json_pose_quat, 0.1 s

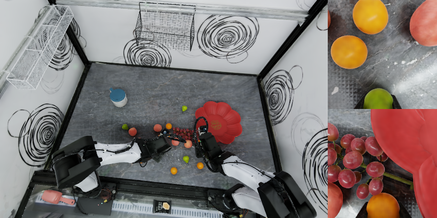R 247 -180 20, 54 13 -83, 25 -97 1, 29. L 201 38 17, 35 -20 -92, -51 -86 -1, 28. Camera -38 4 896, 48 3 -88, 9 -100 2
{"right": {"position": [0.247, -0.180, 0.020], "rotation": [0.033, -0.948, -0.123, -0.292], "gripper": 0.029}, "left": {"position": [0.201, 0.038, 0.017], "rotation": [0.050, 0.944, -0.260, 0.197], "gripper": 0.028}}

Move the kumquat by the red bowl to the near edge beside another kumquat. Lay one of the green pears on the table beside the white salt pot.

{"right": {"position": [0.227, -0.170, 0.066], "rotation": [0.041, -0.947, -0.161, -0.277], "gripper": 0.015}, "left": {"position": [0.205, 0.054, 0.066], "rotation": [0.048, 0.948, -0.243, 0.201], "gripper": 0.013}}
